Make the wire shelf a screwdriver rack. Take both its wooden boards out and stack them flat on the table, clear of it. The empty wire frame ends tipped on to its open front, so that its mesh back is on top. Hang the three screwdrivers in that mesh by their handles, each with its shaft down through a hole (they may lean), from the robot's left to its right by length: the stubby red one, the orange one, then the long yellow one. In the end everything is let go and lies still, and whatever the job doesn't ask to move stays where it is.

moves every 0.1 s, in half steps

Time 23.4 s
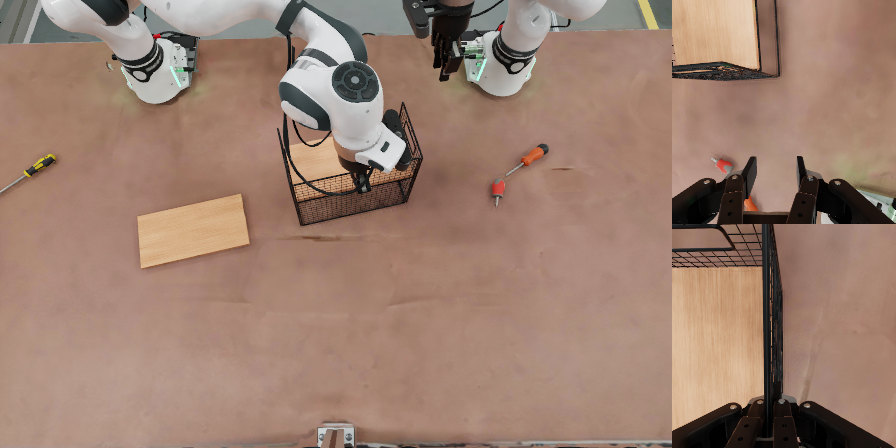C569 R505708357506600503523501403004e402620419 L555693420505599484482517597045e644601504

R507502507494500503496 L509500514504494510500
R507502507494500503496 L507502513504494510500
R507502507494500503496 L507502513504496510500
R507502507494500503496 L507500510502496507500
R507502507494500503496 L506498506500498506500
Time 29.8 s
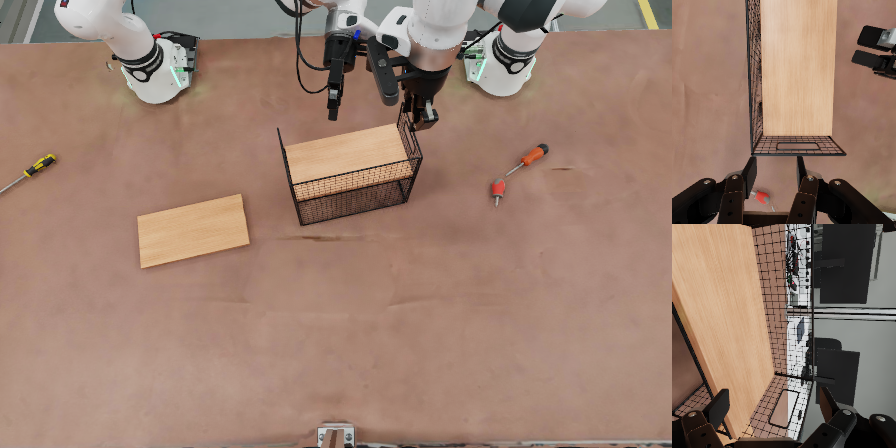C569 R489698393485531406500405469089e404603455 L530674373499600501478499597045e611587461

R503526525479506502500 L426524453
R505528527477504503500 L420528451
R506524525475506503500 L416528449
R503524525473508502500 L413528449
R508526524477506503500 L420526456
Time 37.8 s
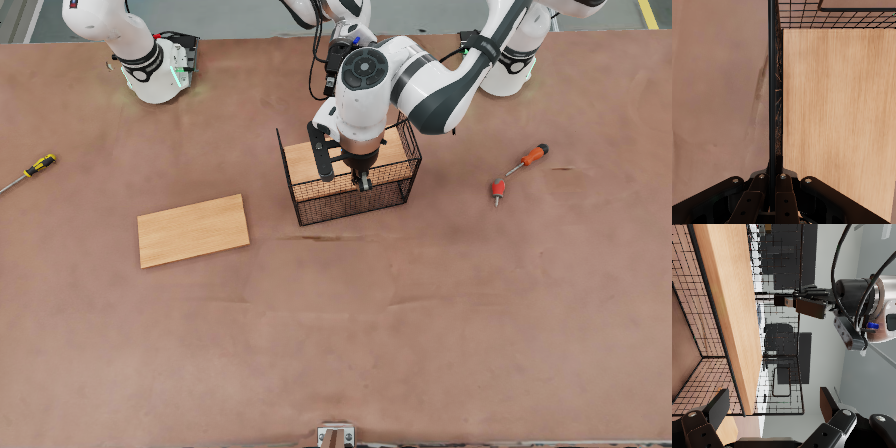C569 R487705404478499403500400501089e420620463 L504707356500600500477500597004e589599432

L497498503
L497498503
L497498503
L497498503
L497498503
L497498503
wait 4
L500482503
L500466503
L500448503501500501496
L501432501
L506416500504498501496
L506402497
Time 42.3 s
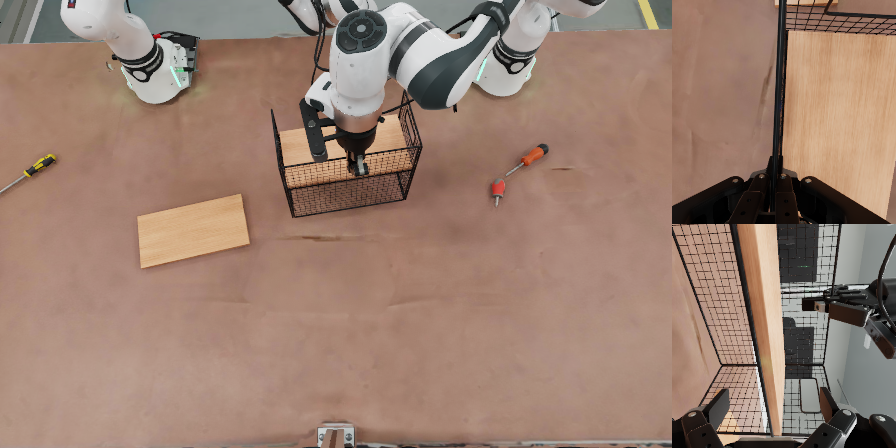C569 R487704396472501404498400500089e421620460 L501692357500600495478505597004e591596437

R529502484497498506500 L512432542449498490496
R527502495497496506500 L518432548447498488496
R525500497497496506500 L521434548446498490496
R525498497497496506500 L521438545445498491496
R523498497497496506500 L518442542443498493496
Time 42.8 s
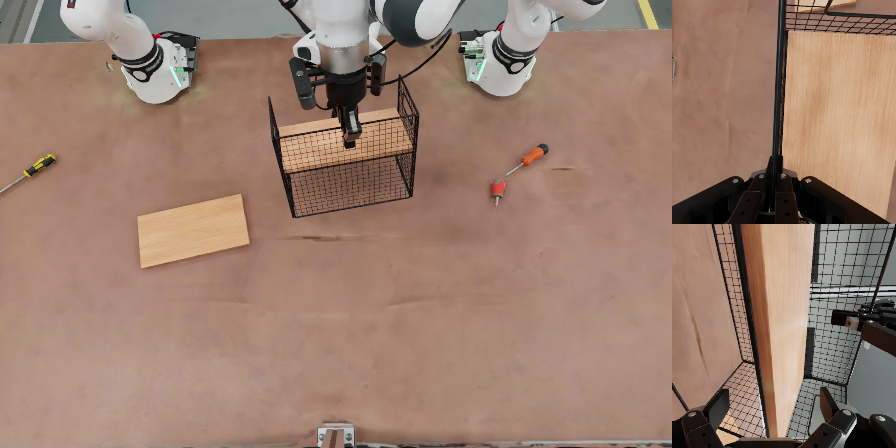C569 R489704394473501404499400499089e422621459 L500681365507594468479533592004e595591448

R516498498 L513442541445500494496
R508498500 L513454527456500497496
L512456522459502497496
R500496500 L514456517460502495496
R497496500 L516454512460502495496
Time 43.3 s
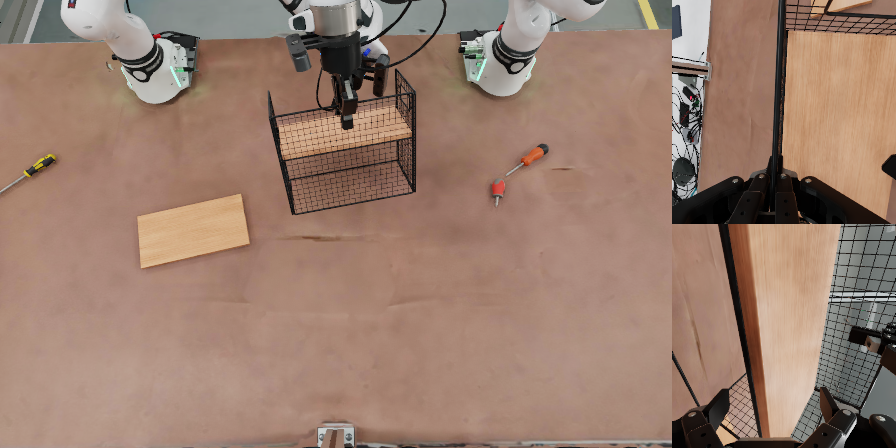C569 R491704394474500403501400500089e423623460 L499677373510586450480551584004e598589455

R497496500 L517456508465502496496
R496498499 L516456507467502496496
R497498500 L516454504467502496496
R497498500 L516454504467502496496
R497498500 L516452504467504496496
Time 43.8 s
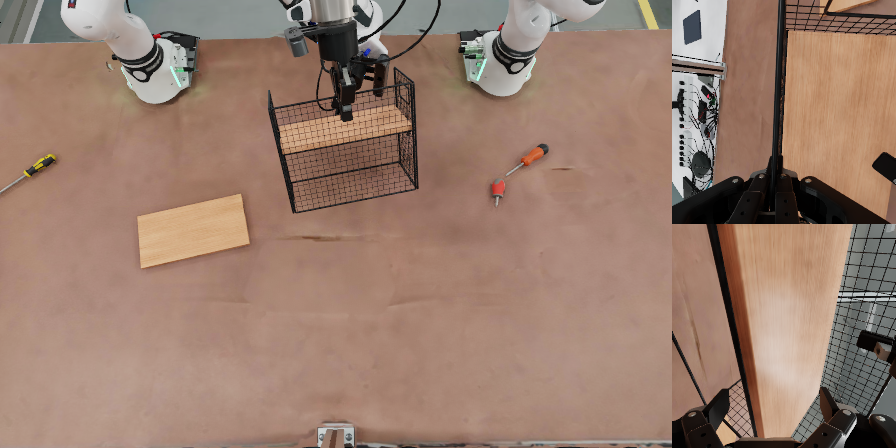C569 R491704394474499403501400500089e423623460 L498676377512581442480559578004e598589457

R497498500 L513452504467504496496
R497498500 L513450504467504496496
R497498500 L516452498472504498496
R497498500 L515456493473504499496
R497498500 L517458488476504499496
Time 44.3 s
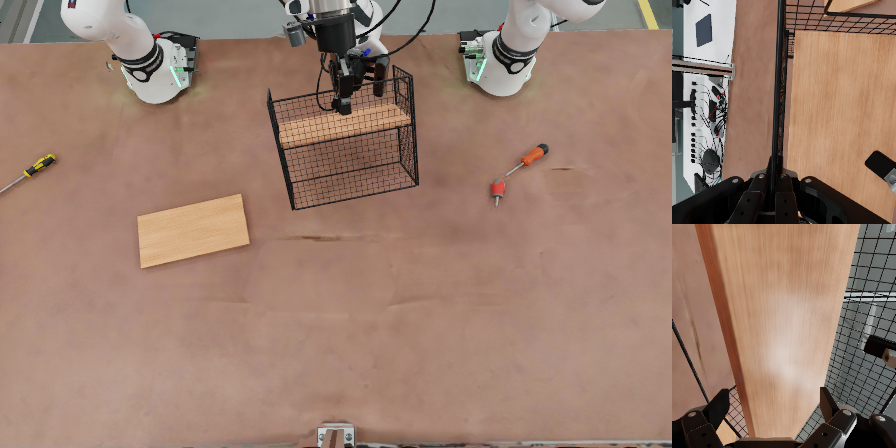C569 R491704394474500403501400500089e423623460 L498674379513577438481563575004e599589458

R497498500 L518458487476504499496
R496496499 L517462488479504499496
R496496499 L515464490479504499496
R496496499 L515468493482504499496
R496496499 L511476494487504499496
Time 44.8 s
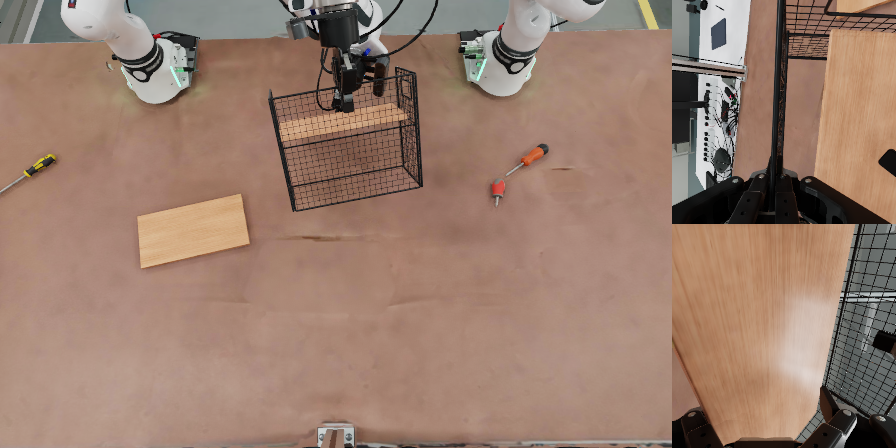C569 R491704394474499403501400500089e423623460 L499671378513573432481569570004e600588460

R496496499 L507484496493504499496
R496496499 L503494494
R499498499 L498500493
L494504494
L491506497
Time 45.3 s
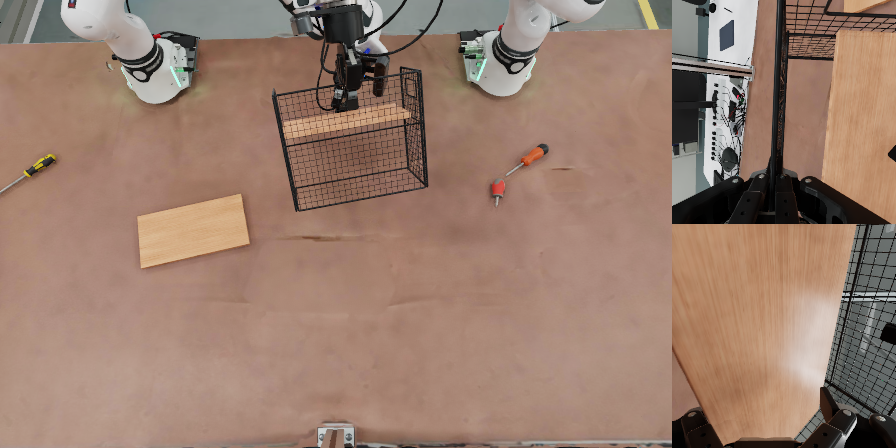C569 R491704394474499403501400501089e423623460 L501669378513571430482571568004e602588462

L490506499
L490506499
L490506499
L493516485514502503496
L497526469527502504496
L502540452543500508496
L506548442552498509496
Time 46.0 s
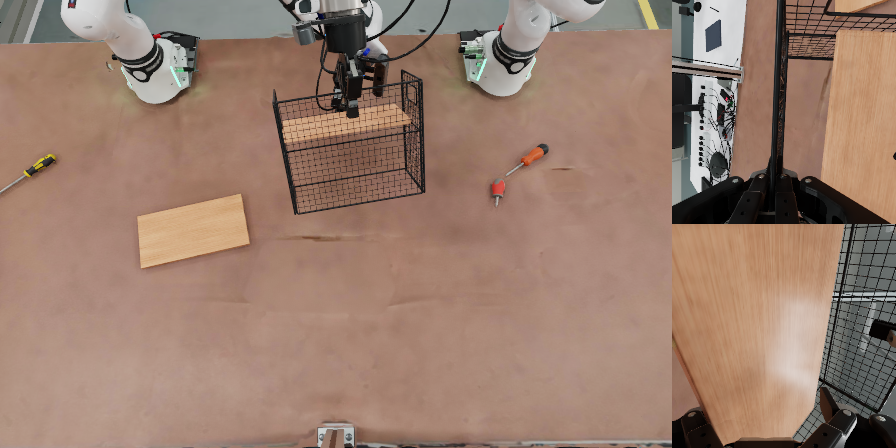C569 R491704394474499404501400501089e422623460 L502672373510578438482563576004e602588460

L505554441557498510496
L499558443560498510496
R499504499 L492560451558498512496
R499506501 L485562455560500513496
R499506501 L478544471544500512496
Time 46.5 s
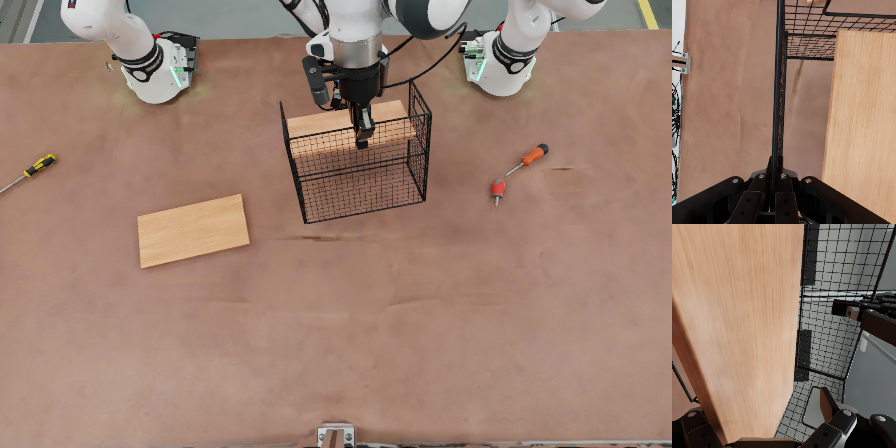C569 R491703394474499404501400501089e422622460 L506682362507594466480534592004e599590451

R504504513500500500483 L477542478541498512496
R509504522500500500483 L477538486538498512496
R512502531500500500483 L480534492540496513496
R512502528 L484528496534496511496
R510500530499502499483 L486526500533496509496
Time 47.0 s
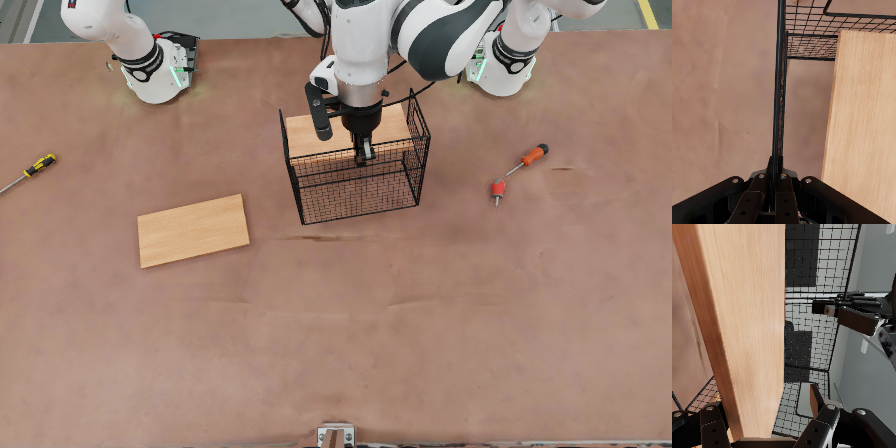C569 R491704396475500403501400500072e422622460 L506689357504598482479518596004e595593443

R510500527499502499483 L484522502531496508496
R512502528499502499483 L483518506530496509496
R510502527 L483518506530496509496
R510502527 L485518507528494508496
R512502528 L485520507528494508496
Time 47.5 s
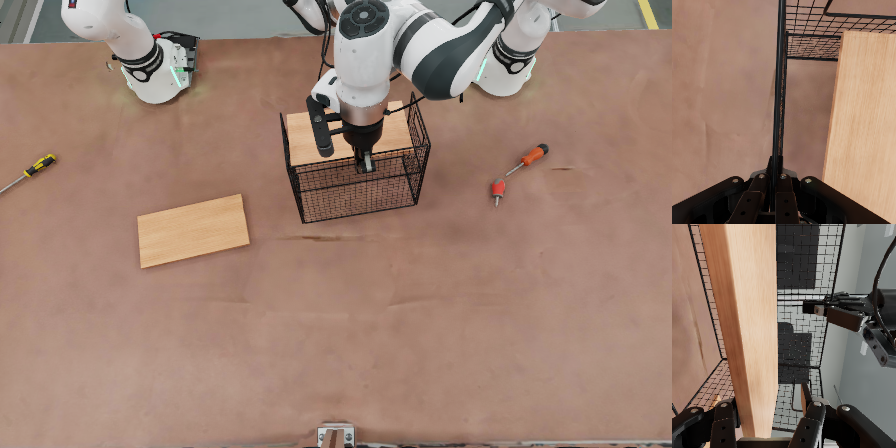C569 R492703398476499403501400500055e422622461 L506692355503600491479510597004e593595439

R512502528 L485518507527494509496
R509504525499506499472 L485514510524494509496
R507506521500506500472 L485508513521494510496
R507506518500506500472 L485504516519494510496
R506508517500506500488 L483502520517496508496
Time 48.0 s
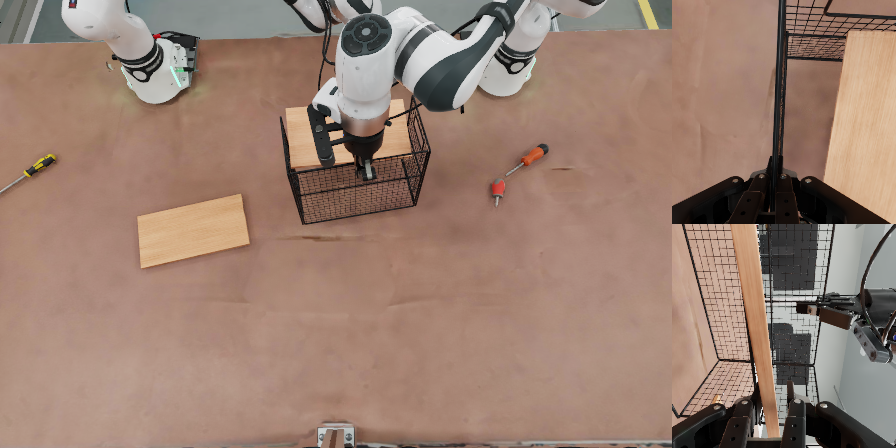C569 R493703400476499403501400501027e422622462 L506694354502600494479506598004e592596436

R506506517500506500500 L485502521517496508496
R505508515500506500500 L483504523517494508496
R504510513 L485504521516494507496
R503508506 L485502516513496507496
R500504500 L486502512509496505496
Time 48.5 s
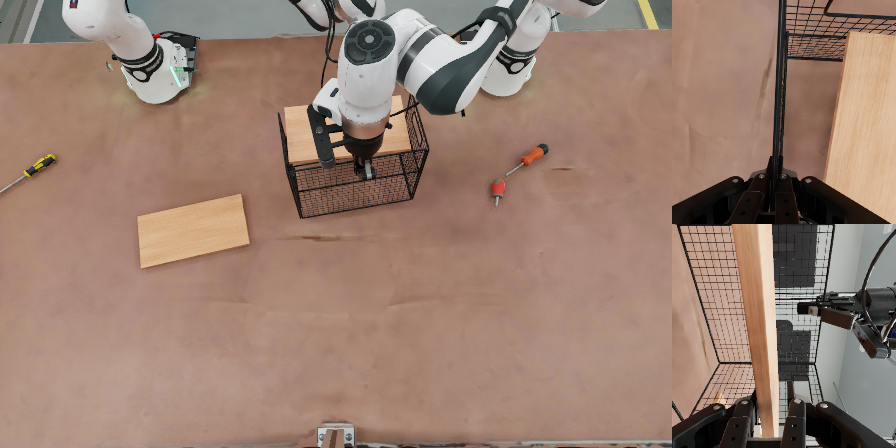C569 R494704402474499403500400501027e424625463 L505694355500600500478500598004e592597435

R499500496 L490502507506498503496
R497498494 L496500504
R496500496500500500473
R496500496500500500473 L503498503
R497500497500500500473 L504498501
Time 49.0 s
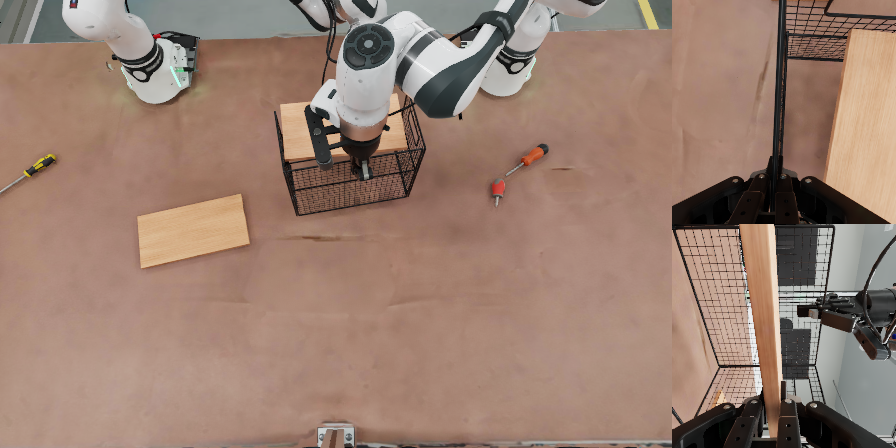C569 R494704402473499404501400501013e424625463 L503694356499600503477497597004e591597434

R499498499500498500487 L504500501
R500498497500498500487 L506502503
R501498499500498500487 L506502503
R500498500 L506502503
L506502503
L506502503
L506502503
L506502503
L504502501
L504500501
R499496499
R499496499
R499496499
R499496499
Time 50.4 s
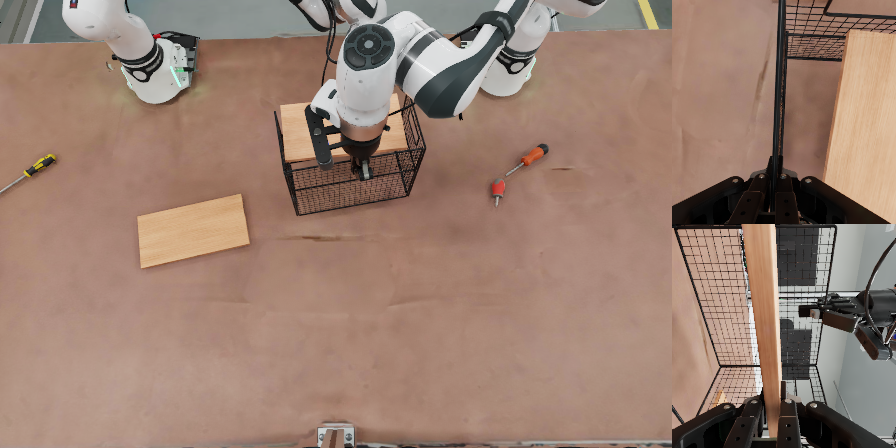C569 R494704402473499404501400500013e424625463 L504694356499600503477497597004e591597434

R499496499
R500496497
R500496497
R500496497
R500496497
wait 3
